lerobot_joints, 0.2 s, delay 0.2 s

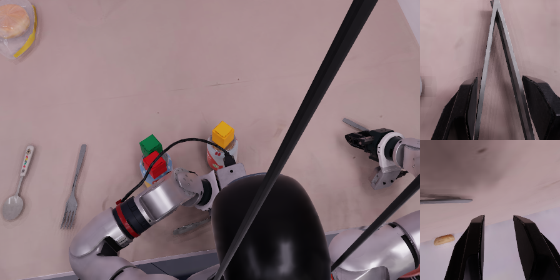R joints -76 -95 113 10 -68 0 -26, 311 -312 52, 70 29 -65, -15 95 26, 26. L joints -52 41 -50 -24 -36 57 -32, 227 -31 32, 2 -67 -74, -100 -5 1, 41. Camera -105 94 906, 48 -10 -87, -20 -98 0
{"right_j1.pos": -75.8, "right_j2.pos": -95.1, "right_j3.pos": 112.8, "right_j4.pos": 10.2, "right_j5.pos": -67.9, "right_j6.pos": -0.4, "right_j7.pos": -26.2, "right_grip.pos": 31, "left_j1.pos": -51.8, "left_j2.pos": 41.2, "left_j3.pos": -50.1, "left_j4.pos": -24.0, "left_j5.pos": -36.3, "left_j6.pos": 56.7, "left_j7.pos": -32.4, "left_grip.pos": 49}

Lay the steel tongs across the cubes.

{"right_j1.pos": -74.8, "right_j2.pos": -92.2, "right_j3.pos": 115.0, "right_j4.pos": 25.6, "right_j5.pos": -80.9, "right_j6.pos": 2.0, "right_j7.pos": -38.0, "right_grip.pos": 31, "left_j1.pos": -57.6, "left_j2.pos": 48.7, "left_j3.pos": -35.5, "left_j4.pos": -34.4, "left_j5.pos": -50.7, "left_j6.pos": 71.0, "left_j7.pos": -34.5, "left_grip.pos": 18}
